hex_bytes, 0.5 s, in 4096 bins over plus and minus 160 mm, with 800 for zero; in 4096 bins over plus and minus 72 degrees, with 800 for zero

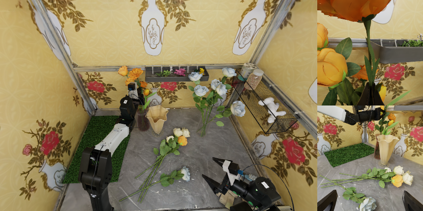R 224 618 218, -75 12 65, 66 0 76, 94. L -115 515 630, 20 -14 97, 98 -5 -21, 4. Camera 877, 0 72 70, 100 0 0

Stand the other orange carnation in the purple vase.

71C756D355965BCA080474577AC77D8087C47F9FFF
